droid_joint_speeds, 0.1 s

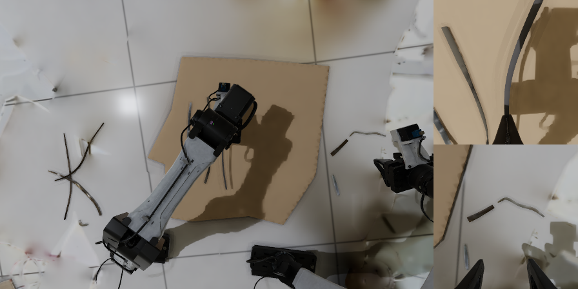R joints -34 114 97 -66 -12 -58, 358 -429 122, 22 12 -97, 41 -91 -2, 49. L joints -30 132 113 -69 3 -31, 391 -3 61, 0 -7 -100, 2 -100 7, 2. Camera 397 -13 746, -8 4 -100, 11 -99 -5

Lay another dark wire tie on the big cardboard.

[0.00, 0.00, 0.00, 0.00, 0.00, 0.00, 0.48, 0.00, 0.02, -0.09, 0.13, 0.00, 0.00, 1.00]
